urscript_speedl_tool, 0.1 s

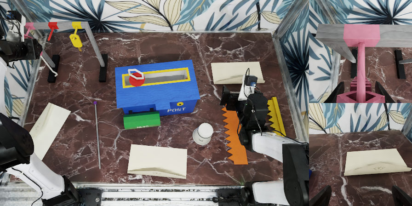R 302 767 387, 2 39 92, 100 4 -4, 95. L -444 635 489, -1 76 65, 100 1 1, 51. Camera 867, -2 92 40, 100 2 0

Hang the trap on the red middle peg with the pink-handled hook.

speedl(in_tool([0.000, 0.000, 0.000, 0.00, 0.00, 0.00]), a=5) # right
rq_move(0) # right
speedl(in_tool([0.000, 0.000, 0.000, 0.01, -0.02, -0.02]), a=5) # left
rq_move(231) # left
